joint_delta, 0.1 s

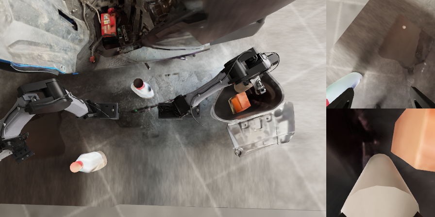R joints -61 149 94 -35 8 90, 189 -597 176, -13 -5 -99, -47 88 1, 52. L joints 123 83 60 -39 0 -5, -193 502 453, -26 38 -89, 80 60 2, 84. Camera -122 -204 1362, 13 7 -99, 1 -100 -7

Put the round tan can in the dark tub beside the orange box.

R499541493532493488458 L433576551519506537501
